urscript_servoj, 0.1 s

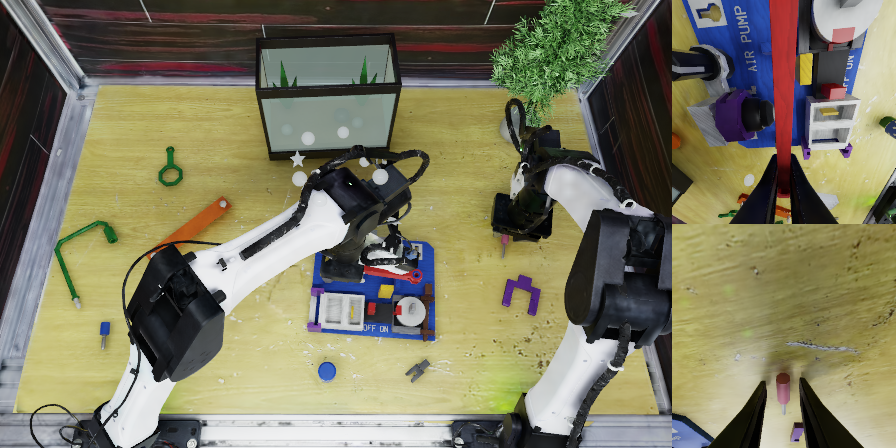R joints -7 118 80 -52 -1 7, 370 -346 16, 0 0 -100, -24 -97 0, 34. L joints -51 127 112 -74 0 49, 278 -27 87, 0 0 -100, -99 15 0, 10. Camera 4 -5 857, 42 -1 -91, 0 -100 1
servoj([-0.1195, 2.0572, 1.4044, -0.9066, -0.0097, 0.1219]) # right
rq_move(158) # right
servoj([-0.8864, 2.2166, 1.9513, -1.2976, 0.0046, 0.8501]) # left
rq_move(228) # left

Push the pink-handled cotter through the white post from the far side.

servoj([-0.1220, 2.0569, 1.4035, -0.9066, -0.0133, 0.1209]) # right
rq_move(156) # right
rq_move(255) # left
